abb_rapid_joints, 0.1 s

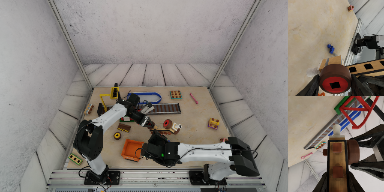R joints 80 87 57 -33 61 -80, 204 -15 182, 90 6 -42, 23 77 60, 31. L joints -27 98 76 -52 51 10, 256 22 173, -21 -77 -60, -62 -37 69, 52. Camera -125 54 880, 66 1 -75, 0 -100 -1
T_ROB_R: MoveAbsJ [80.1,86.9,57.5,-32.6,61.4,-80.0], vmax, fine, tool0;
T_ROB_R: g_MoveTo 31.2;
T_ROB_L: MoveAbsJ [-27.2,98.3,75.9,-51.6,51.2,10.2], vmax, fine, tool0;
T_ROB_L: g_MoveTo 51.6;

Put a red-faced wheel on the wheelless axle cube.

T_ROB_R: MoveAbsJ [80.1,86.7,56.9,-33.1,61.0,-80.7], vmax, fine, tool0;
T_ROB_R: g_MoveTo 0.0;
T_ROB_L: MoveAbsJ [-27.1,98.6,76.5,-52.3,51.4,10.2], vmax, fine, tool0;
T_ROB_L: g_MoveTo 63.8;
